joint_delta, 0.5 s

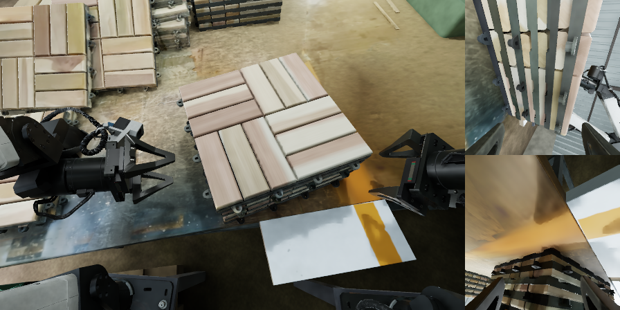R joints -15 71 41 -47 -26 98, 237 -240 71, 30 37 -88, -91 38 -15, 79. L joints 21 83 37 -58 69 13, 215 162 114, 25 -91 -34, 13 -32 94, 79. Camera 72 15 453, 46 8 -89, 5 -100 -6

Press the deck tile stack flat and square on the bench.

R464448517506490447501 L542461510402465613501
